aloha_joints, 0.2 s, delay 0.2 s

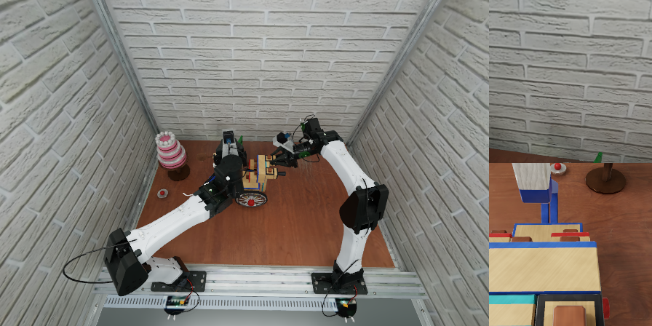R joints 15 114 114 -63 -57 -60, 402 -52 258, 1 87 -49, 100 -1 0, 31. L joints -47 77 68 10 -56 0, 364 119 393, 99 15 0, 15 -99 2, 40. Camera -115 67 889, 62 0 -79, 1 -100 1
[-0.825, 1.343, 1.186, 0.176, -0.972, -0.005, 0.43, 0.262, 1.996, 1.993, -1.104, -0.992, -1.055, 0.33]

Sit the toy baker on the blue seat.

[-0.865, 1.408, 1.123, 0.322, -1.029, 0.000, 0.00, 0.262, 1.996, 1.993, -1.104, -0.992, -1.055, 0.00]
